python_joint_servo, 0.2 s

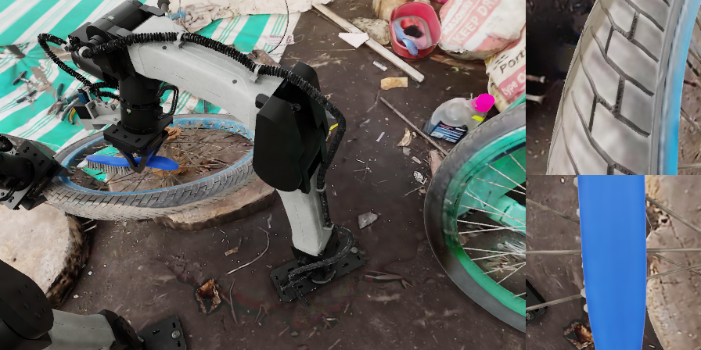R joints 36 105 111 -89 -19 -9, 254 53 227, -11 33 -94, 70 -64 -30, 19. L joints 12 85 76 -66 19 -17, 315 213 181, 31 -26 -92, 40 -84 37, 47. Camera -135 -16 694, 50 -22 -84, -41 -91 -1
right.servo_j([0.635, 1.838, 1.935, -1.552, -0.332, -0.155])
right.gripper.move(0.019)
left.servo_j([0.214, 1.492, 1.326, -1.143, 0.323, -0.304])
left.gripper.move(0.047)

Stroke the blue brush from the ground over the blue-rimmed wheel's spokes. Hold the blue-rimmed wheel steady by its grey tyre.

right.servo_j([0.596, 1.839, 1.894, -1.557, -0.311, -0.173])
right.gripper.move(0.000)
left.gripper.move(0.041)
